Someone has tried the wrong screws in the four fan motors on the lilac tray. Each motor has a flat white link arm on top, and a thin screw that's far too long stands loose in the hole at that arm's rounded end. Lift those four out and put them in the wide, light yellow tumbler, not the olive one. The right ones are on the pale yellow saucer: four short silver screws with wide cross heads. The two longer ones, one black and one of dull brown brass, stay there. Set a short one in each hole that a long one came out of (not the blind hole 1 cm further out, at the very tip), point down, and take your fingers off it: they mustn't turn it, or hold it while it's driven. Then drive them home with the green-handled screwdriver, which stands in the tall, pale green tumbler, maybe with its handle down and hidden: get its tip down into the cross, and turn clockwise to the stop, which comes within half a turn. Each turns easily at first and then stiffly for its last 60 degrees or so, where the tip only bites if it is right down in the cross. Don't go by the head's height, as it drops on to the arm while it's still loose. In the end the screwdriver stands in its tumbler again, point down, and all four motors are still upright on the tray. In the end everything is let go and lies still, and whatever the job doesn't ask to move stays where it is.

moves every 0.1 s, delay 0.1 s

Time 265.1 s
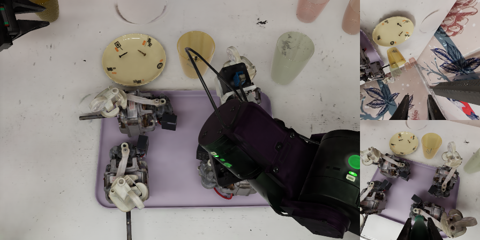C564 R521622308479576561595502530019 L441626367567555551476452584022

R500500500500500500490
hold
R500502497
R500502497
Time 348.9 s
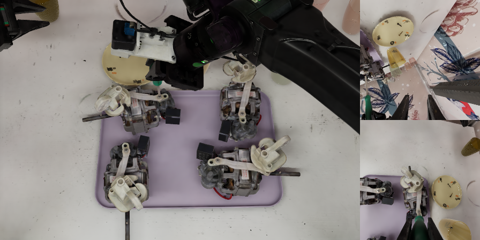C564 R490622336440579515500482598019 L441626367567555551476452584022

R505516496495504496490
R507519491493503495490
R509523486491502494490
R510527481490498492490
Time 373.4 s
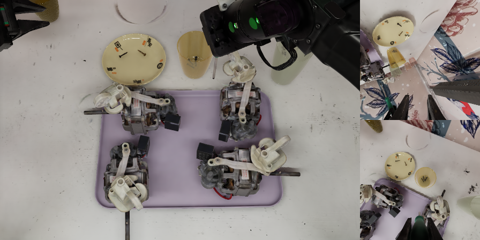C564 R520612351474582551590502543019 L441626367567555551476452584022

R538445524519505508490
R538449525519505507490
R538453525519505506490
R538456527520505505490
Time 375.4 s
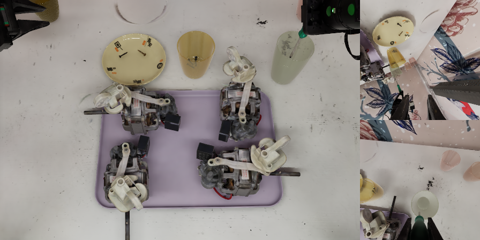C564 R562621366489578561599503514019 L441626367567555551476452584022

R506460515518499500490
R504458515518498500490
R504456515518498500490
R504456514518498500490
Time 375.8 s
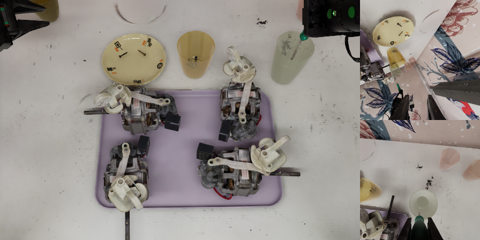C564 R563622366489578561599503513019 L441626367567555551476452584022

R504456514518498500490
R503458513517499500490
R501465511514499500490
R500476510510499500490
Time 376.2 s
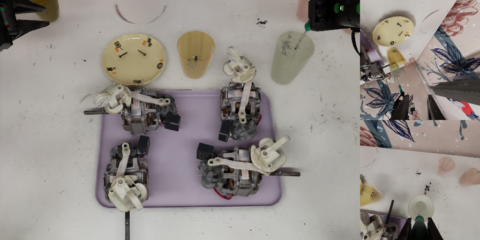C564 R564616367489573568599502514019 L441626367567555551476452584022

R499487508506500500490
R500493506503500500490
R500496503
R500499502
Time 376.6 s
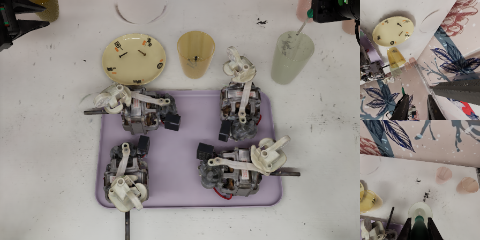C564 R564611369488568572599501515019 L441626367567555551476452584022

R500502501
R500504500
R500504500
R500504500
R500503500
R500504500
R500504500
R500504500
R500504500
R500504500
R500503499
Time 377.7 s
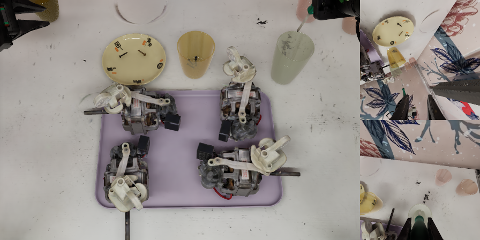C564 R564610370488567573599501515019 L441626367567555551476452584022

R500502499
hold
hold
hold
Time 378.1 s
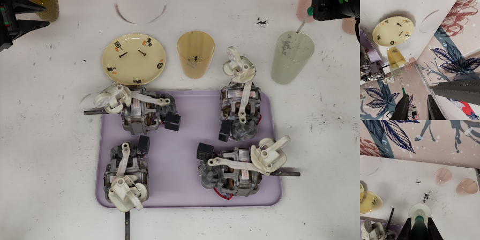C564 R564611370488568573599501515019 L441626367567555551476452584022

hold
R501510500
R501519501
R502526502501500500490
R502530503502500500490
R502525506504500501490
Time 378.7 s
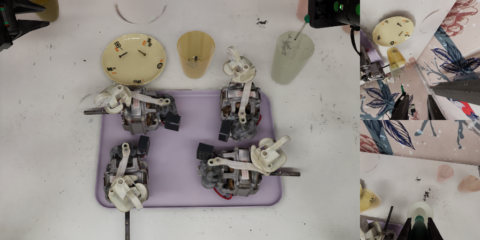C564 R564617369488569571599501515019 L441626367567555551476452584022

R501520508506500501490
R501520508506500501490
R500523506506500501490
R500526505504500501490
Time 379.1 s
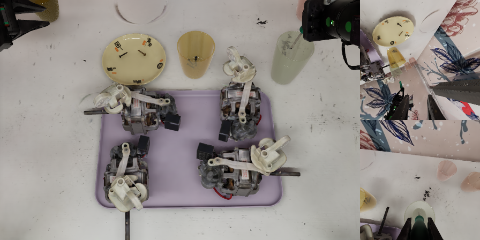C564 R564625370489568572599501515019 L441626367567555551476452584022

R500527505504500501490
R500524505505500501490
R500523504505500501490
R501520502507500501490
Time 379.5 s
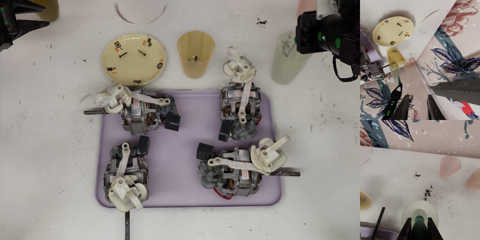C564 R564633370489567573599501515019 L441626367567555551476452584022

R501516502508500501490
R501513500510500501490
R501508500511500502490
R502505499510500502490
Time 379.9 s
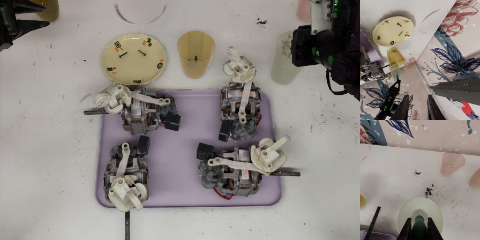C564 R564641370488564576599501515019 L441626367567555551476452584022

R502501499508500501490
R501498499507500501490
R501499498505499501490
R501502495504499501490
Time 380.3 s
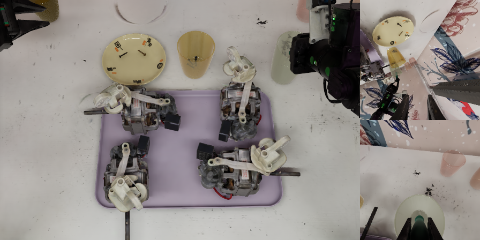C564 R565643369488561578599501515019 L441626367567555551476452584022

R501503494503499501490
R501502495503500501490
R500499496503500501490
R500496498504500501490
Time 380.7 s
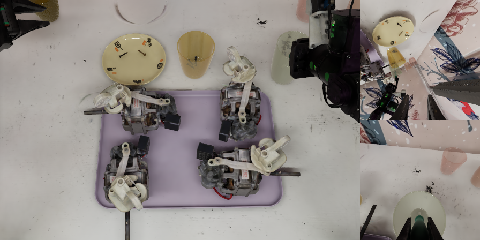C564 R565645368488561578599501515019 L441626367567555551476452584022

R500497497503499500490
R500497497
R500498496
R500497497
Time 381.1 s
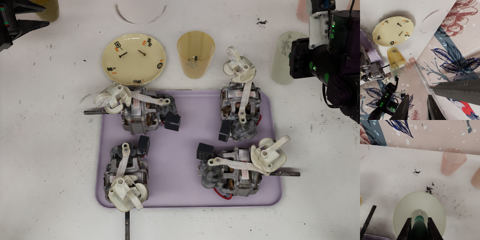C564 R565645368488560579599501515019 L441626367567555551476452584022

R500496498
R500496499
R500496500
R501497500
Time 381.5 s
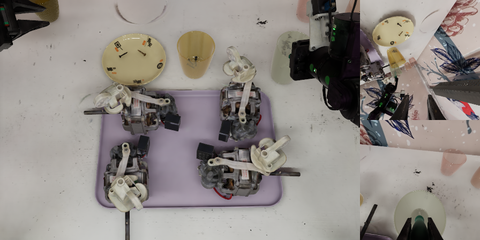C564 R565645368487559580599501515019 L441626367567555551476452584022

hold
hold
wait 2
R500501500500501500520
R500501500500501500520
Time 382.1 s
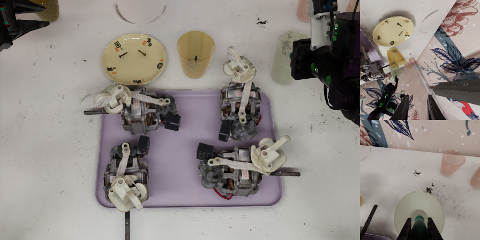C564 R565644368487559580599501516020 L441626367567555551476452584022

R500500500500501500518
hold
R500502499
R500503499
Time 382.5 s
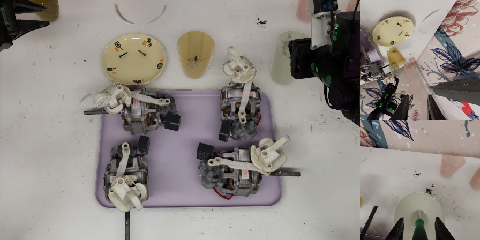C564 R565644368487558581599501516038 L441626367567555551476452584022

R501494494498500500500
R502485488497500500500
R503478481496500500500
R503475476495500500500
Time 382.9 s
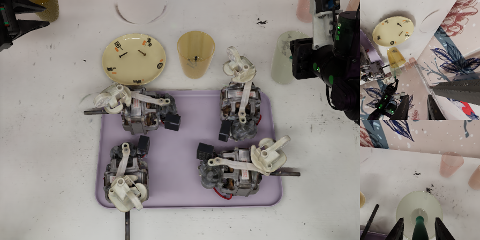C564 R565641366487558580599501516038 L441626367567555551476452584022

R503478470495500500500
R504480466495500500500
R505478464497500500500
R505480462498500500500
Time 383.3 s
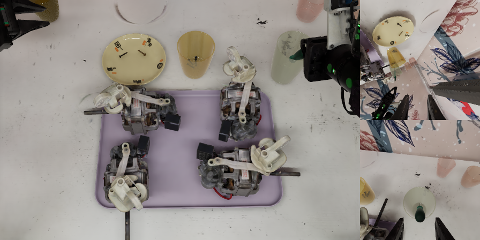C564 R566630358487557581599500516038 L441626367567555551476452584022

R504494472497500500500
R503506483495500500500
R502515493493500499500
R501517496493500499500
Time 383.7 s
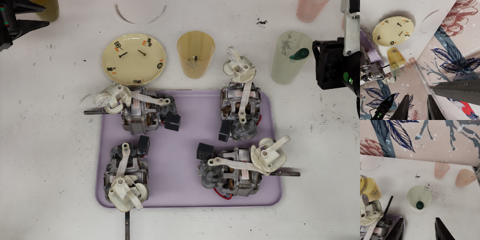C564 R567622350487553583599500515038 L441626367567555551476452584022

R501515498494500500500
R501513498495500500500
R501512499495500500500
R500509499496500500500
